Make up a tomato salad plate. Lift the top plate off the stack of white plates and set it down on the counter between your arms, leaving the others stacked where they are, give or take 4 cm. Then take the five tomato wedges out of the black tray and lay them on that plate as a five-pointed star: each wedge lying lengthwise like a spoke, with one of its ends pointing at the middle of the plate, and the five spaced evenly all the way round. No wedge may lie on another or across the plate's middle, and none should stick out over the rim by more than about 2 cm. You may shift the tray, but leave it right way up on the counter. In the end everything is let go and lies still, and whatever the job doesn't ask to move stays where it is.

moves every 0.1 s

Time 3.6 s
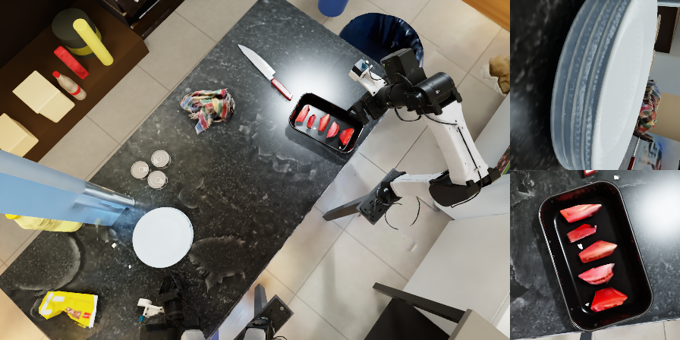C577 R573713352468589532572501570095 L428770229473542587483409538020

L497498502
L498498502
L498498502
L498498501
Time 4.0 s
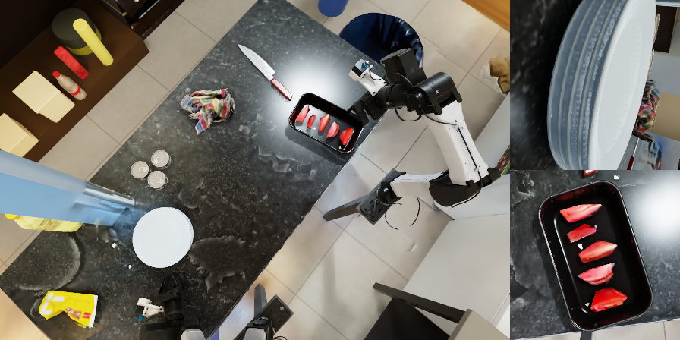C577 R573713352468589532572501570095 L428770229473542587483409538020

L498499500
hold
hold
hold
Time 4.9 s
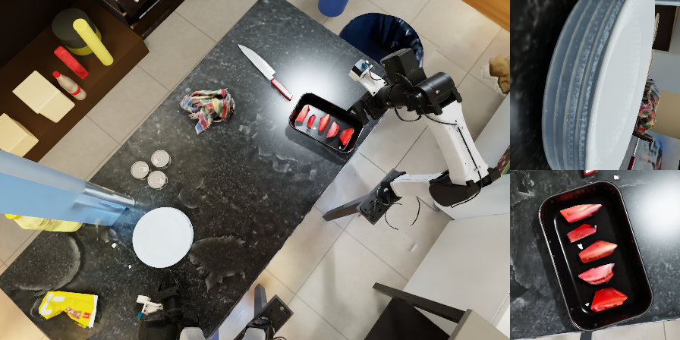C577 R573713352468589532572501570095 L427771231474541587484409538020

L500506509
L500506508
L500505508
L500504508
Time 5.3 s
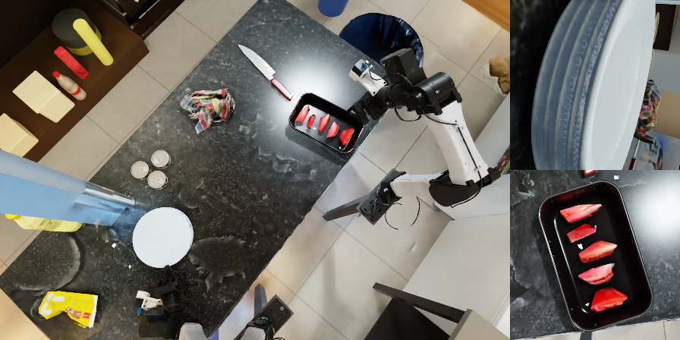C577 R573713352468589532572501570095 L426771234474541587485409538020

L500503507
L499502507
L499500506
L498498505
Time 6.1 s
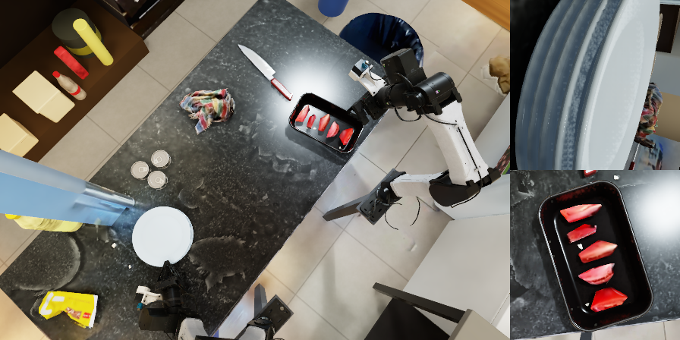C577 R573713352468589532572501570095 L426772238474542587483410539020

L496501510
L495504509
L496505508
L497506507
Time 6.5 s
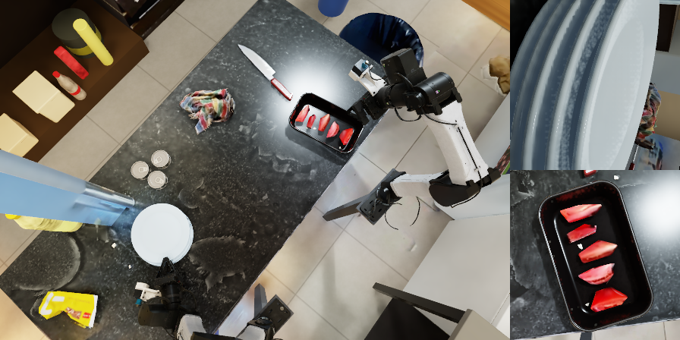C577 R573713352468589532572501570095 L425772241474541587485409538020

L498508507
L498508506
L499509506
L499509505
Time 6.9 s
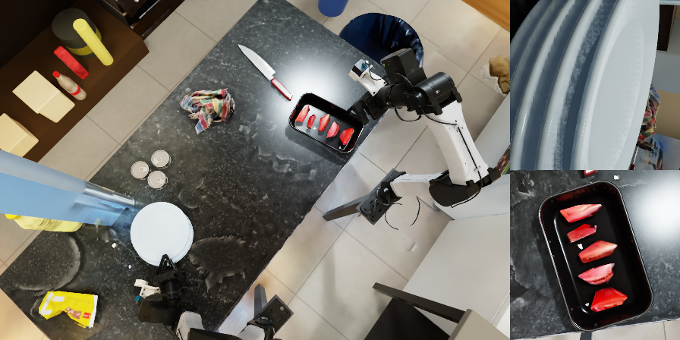C577 R573713352468589532572501570095 L424773243473540588486408537020

L500509503499498498500
L501509502499498497500
L502509500498498497500
L503508500498498497500
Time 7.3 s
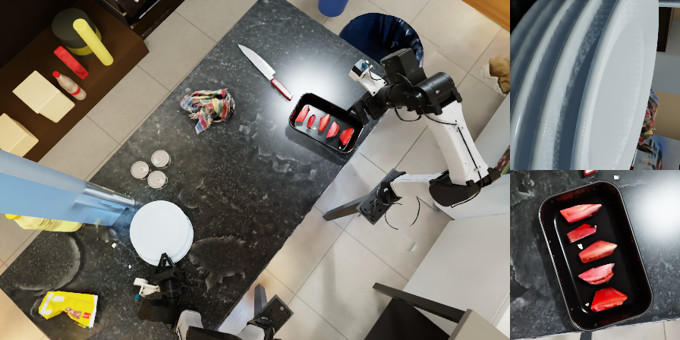C577 R573713352468589532572501570095 L423773244473539588487408537020

L503508499498498497500
L503509499498498497500
L504508499498499497500
L504508499499499497500
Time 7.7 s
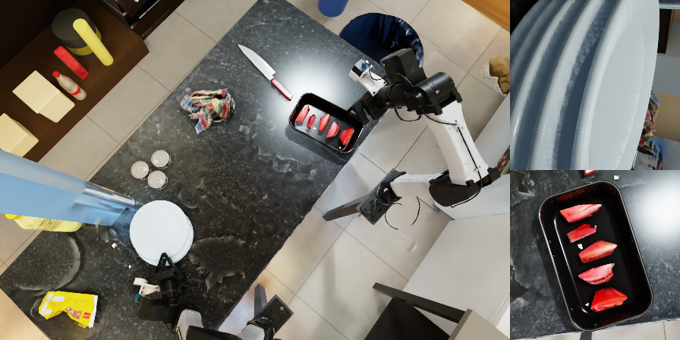C577 R573713352468589532572501570095 L423773244472539588487408537020

L505508499499500497500
L505507498499500497500
L505507498499500497500
L505507498499500496500
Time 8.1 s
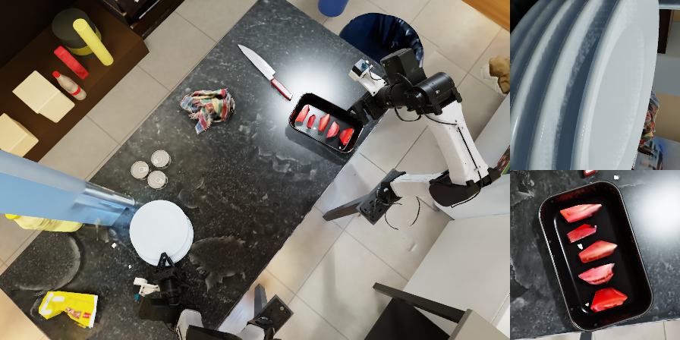C577 R573713352468589532572501570095 L423773244472539588487408537020

L505507498499500496480
L505507498499500496480
L503502499500500498493
L503501500500500499494
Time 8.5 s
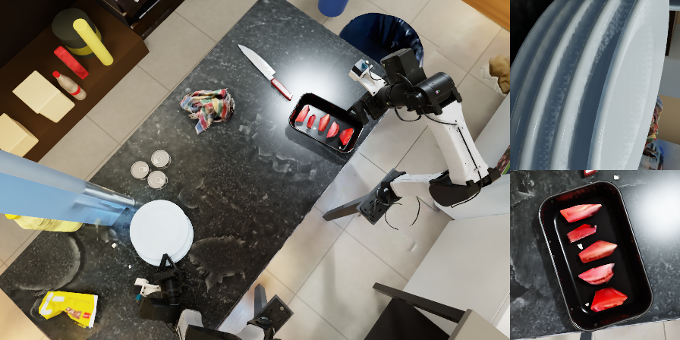C577 R573713352468589532572501570095 L423774244472540587485409538006

L503501500500500499494
L502501500
L502501500
L502491500
L502481500
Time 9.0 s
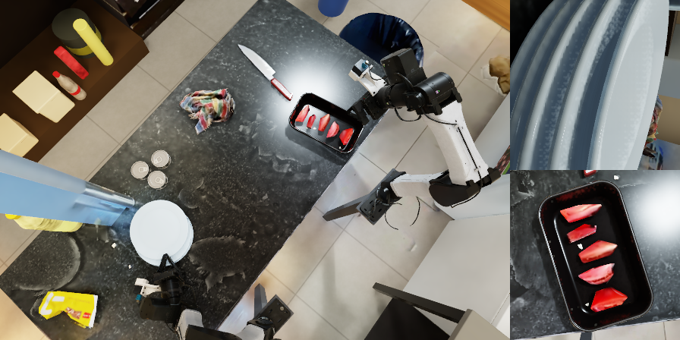C577 R573713352468589532572501570095 L424774244472541587484409538006

L501471500
L499464500
L495467501501501503494
L491470503502501506494
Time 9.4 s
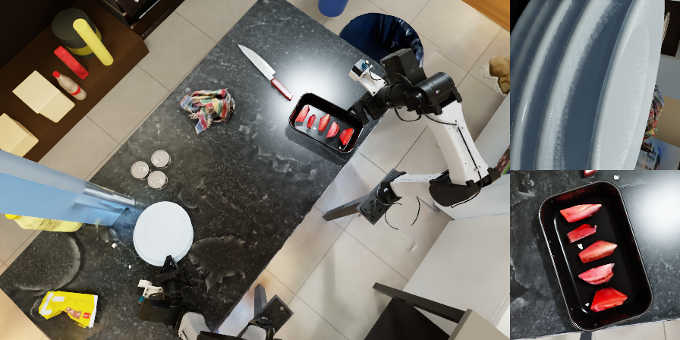C577 R573713352468589532572501570095 L427772242475545585477411540006

L488473504503501508494
L487474505503501509494
L487475505503501509494
L487475504503501510494
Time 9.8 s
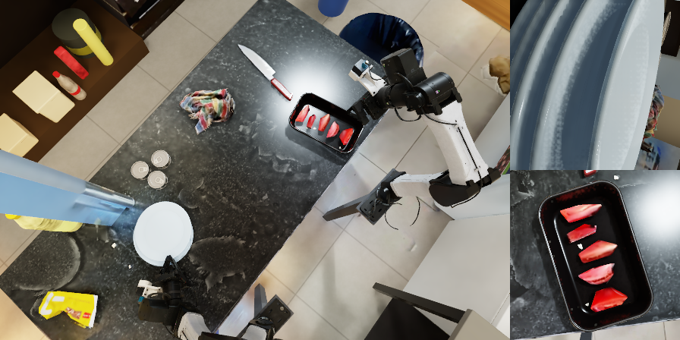C577 R573713352468589532572501570095 L427771243476546585476412541006

L487476504504501510494
L488478504504501510494
L490481504503501509494
L492486503503501507494
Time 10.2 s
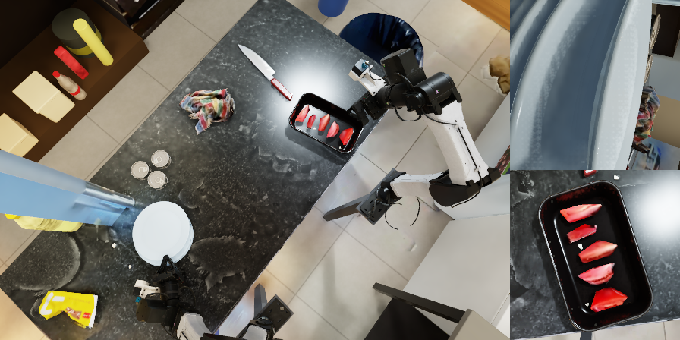C577 R573713352468589532572501570095 L425768243474545585478411540005

L494488503503501506495
L494488503503501506495
L495488503503501506495
L496489502502501505495
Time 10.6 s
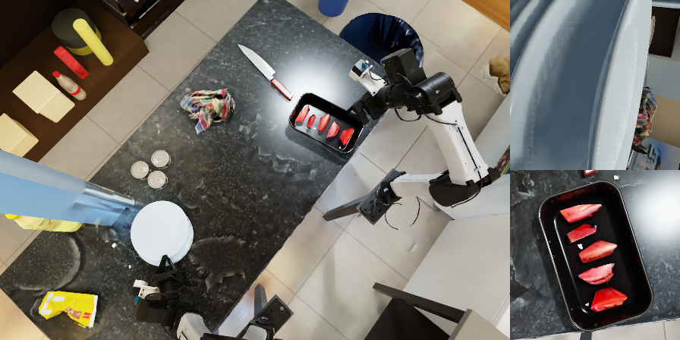C577 R573713352468589532572501570095 L424767243473544586481410540005

L497492502502501503495
L499494501
L500497501
L502500501
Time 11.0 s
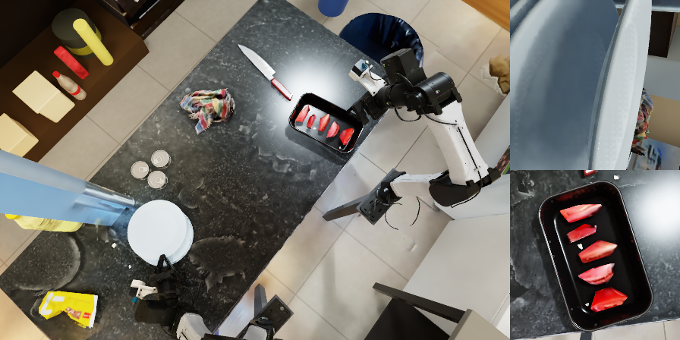C577 R573713352468589532572501570095 L423765243472542586483409539005

L503500501
L502500500
L502500500
hold
hold
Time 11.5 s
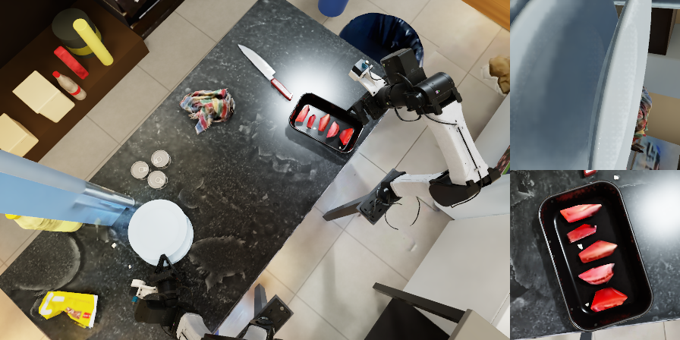C577 R573713352468589532572501570095 L424765244472541587484409538005

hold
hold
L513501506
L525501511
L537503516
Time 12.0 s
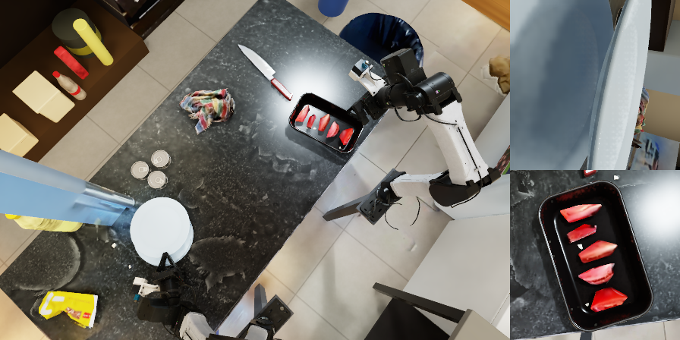C577 R573713352468589532572501570095 L428763246474540588485408537005

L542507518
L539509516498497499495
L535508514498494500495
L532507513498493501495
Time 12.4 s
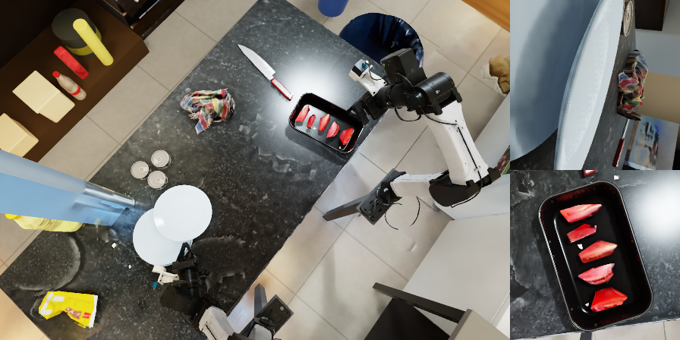C577 R573713352468589532572501570095 L443760255479536591490407535000

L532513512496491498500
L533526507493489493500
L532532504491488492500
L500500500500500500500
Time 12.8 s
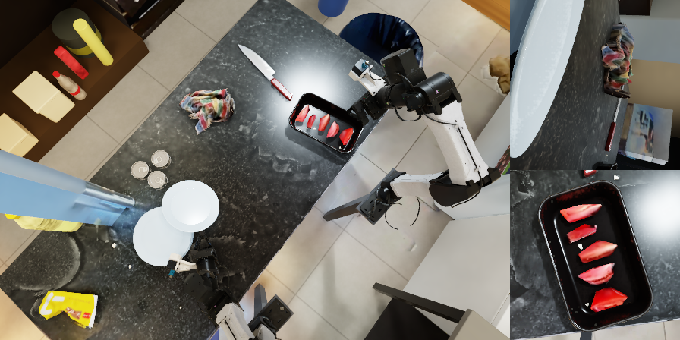C577 R573713352468589532572501570095 L457757263482532593494405532000

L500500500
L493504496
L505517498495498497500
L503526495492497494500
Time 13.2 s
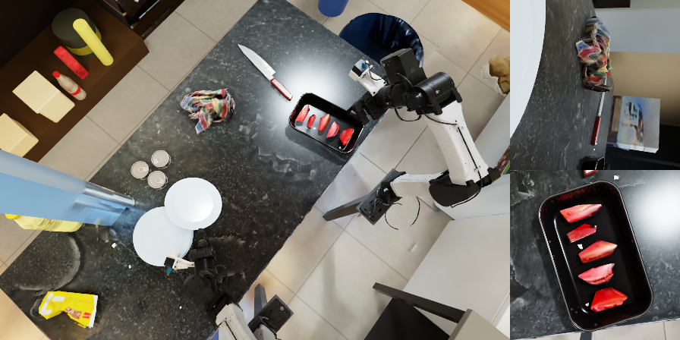C577 R573713352468589532572501570095 L456750264483524595500403525000

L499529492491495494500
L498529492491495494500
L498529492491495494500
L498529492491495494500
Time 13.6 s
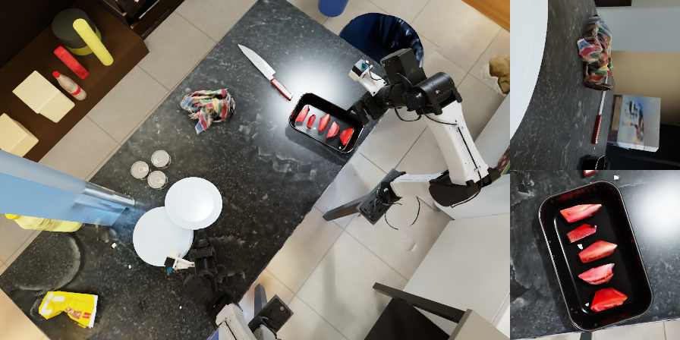C577 R573713352468589532572501570095 L456751264483526595499403526000

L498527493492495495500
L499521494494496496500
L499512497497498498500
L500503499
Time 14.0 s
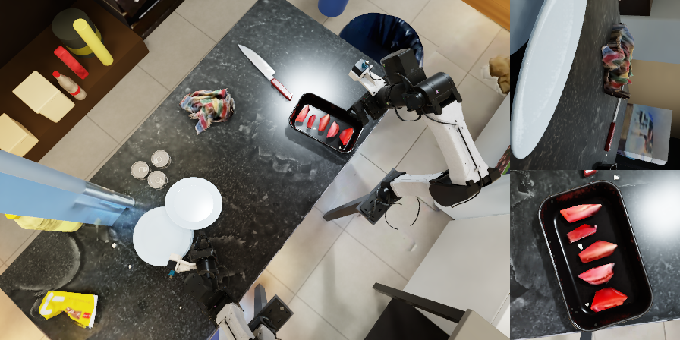C577 R573713352468589532572501570095 L456757262480533592493406532000

hold
L500498501
L500497501
L501501500497499503540
L501505499493497506540
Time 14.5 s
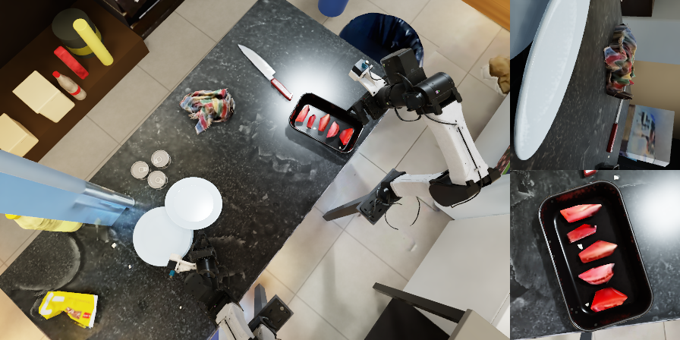C577 R573713352468589532572501570095 L456758262480534592494406534025

L502511497487494509526
L501512495485492511500
L499511493487492509500
L497512491487492508500
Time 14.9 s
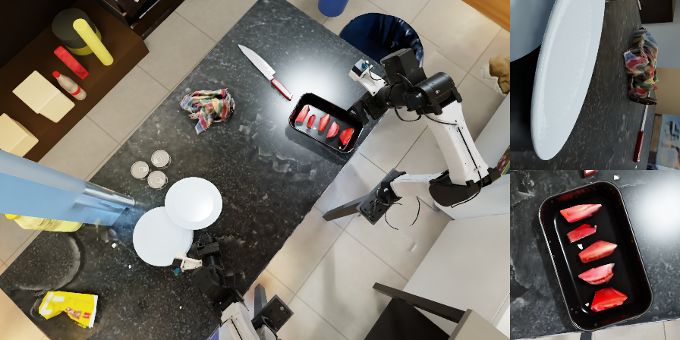C577 R573713352468589532572501570095 L458761262473542587502410544039

L496513491487492507500
L497512492488492507500
L497509493489493507500
L496507493490493507500
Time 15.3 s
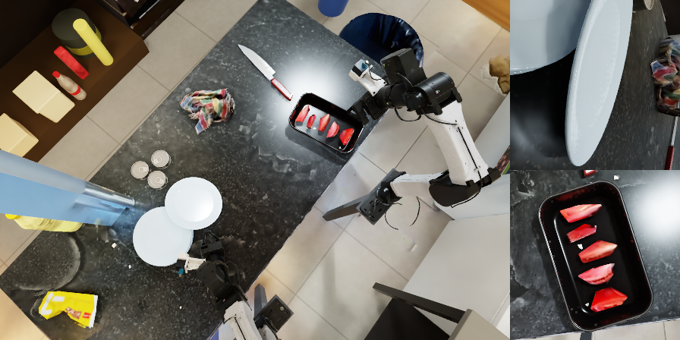C577 R573713352468589532572501570095 L458765261466550579505417555039

L496507493490493507500
L496504494491494507500
L496501495494495505500
L495498496497496503500
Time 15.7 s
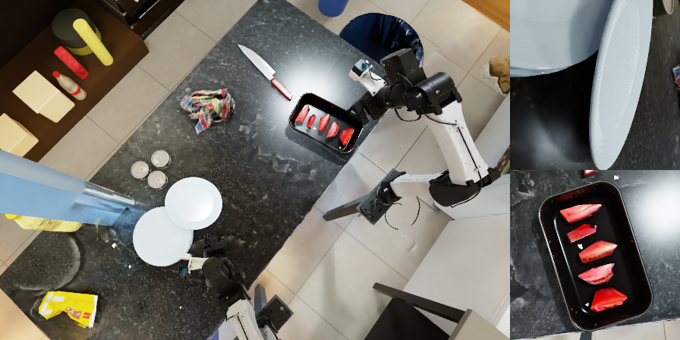C577 R573713352468589532572501570095 L459768260461555574506422562039

L495495498499497502500
L496494499
L497494500
L497494501
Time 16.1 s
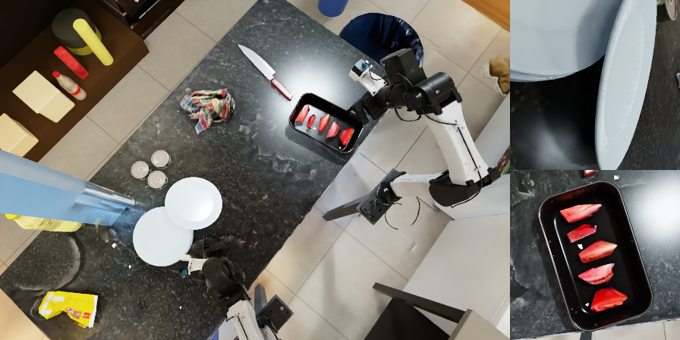C577 R573713352468589532572501570095 L458768259459556572506423563039

L498495502
L499496502
L499496503
L499496503
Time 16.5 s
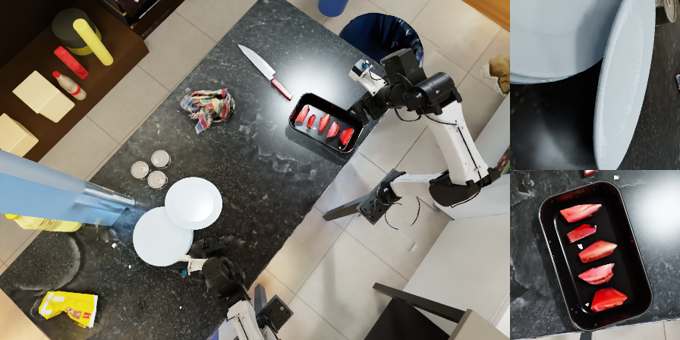C577 R573713352468589532572501570095 L458767259458556572506423563039

L499497502
hold
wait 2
L497503505
L494507510
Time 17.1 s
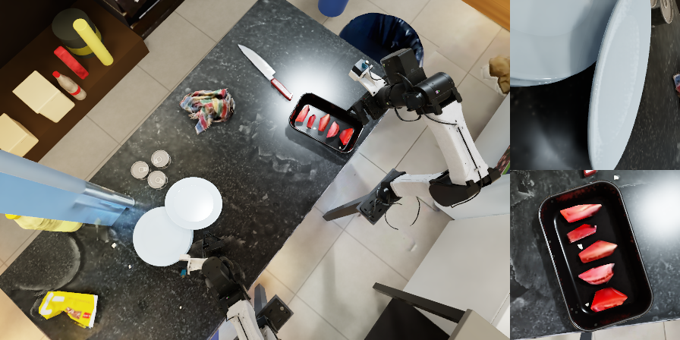C577 R573713352468589532572501570095 L457767260458555572506423563039

L492510514501500500500
L491511516
L493505512503500501500
L493502513504500502500
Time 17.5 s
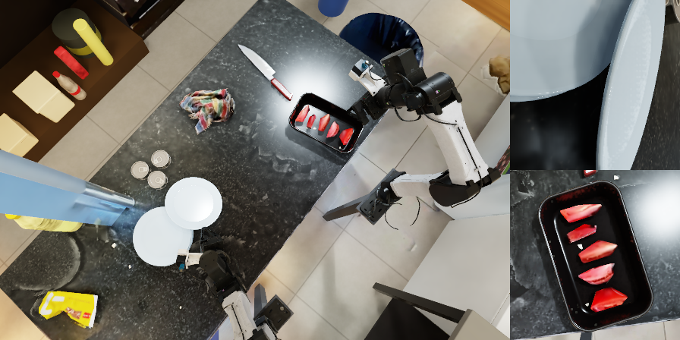C577 R573713352468589532572501570095 L455771263459556572506423564039

L493502512504500502500
L493504512503500501500
L495503509
L496502508
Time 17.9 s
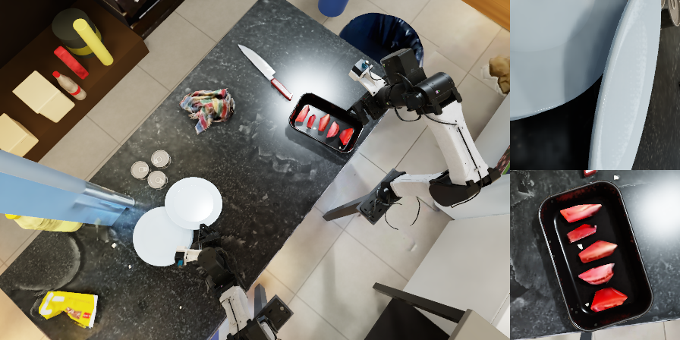C577 R573713352468589532572501570095 L453772266458555573507422562039

L496503508
L496506508
L496507508
L497506507
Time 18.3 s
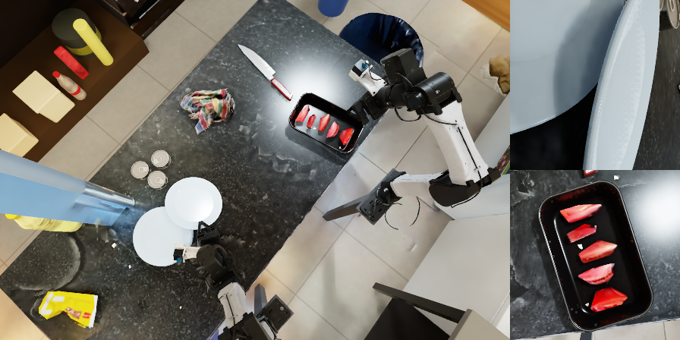C577 R573713352468589532572501570095 L452773268458554573507422562039

L498504505
L500503503
L500503501
L500503501
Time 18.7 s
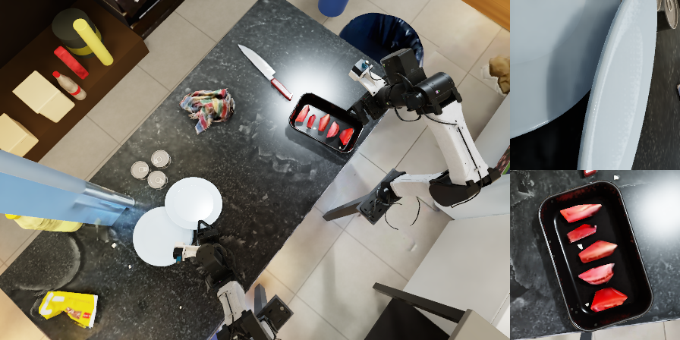C577 R573713352468589532572501570095 L452773269458554573508422562039

L500504500
L500504500
L500503500
hold
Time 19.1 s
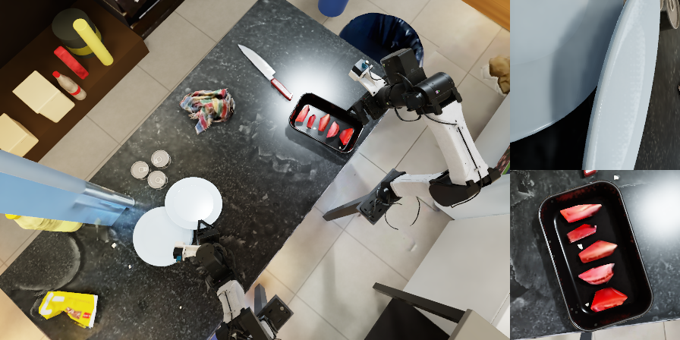C577 R573713352468589532572501570095 L452774269458554573508422562039

hold
hold
hold
L501501499
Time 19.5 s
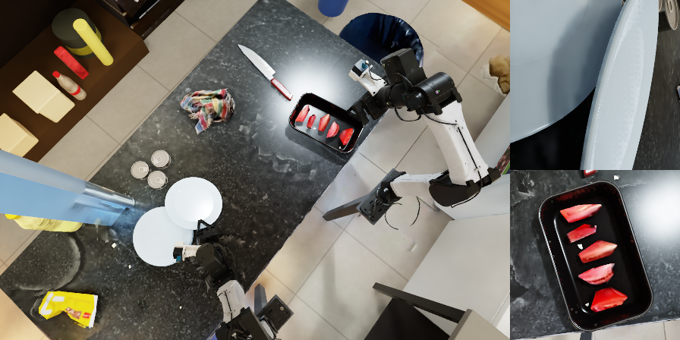C577 R573713352468589532572501570095 L452774269458553574507421561039

L501501499500500500461
L501501499500500500461
L501501499500500500482
L501503498498500500494
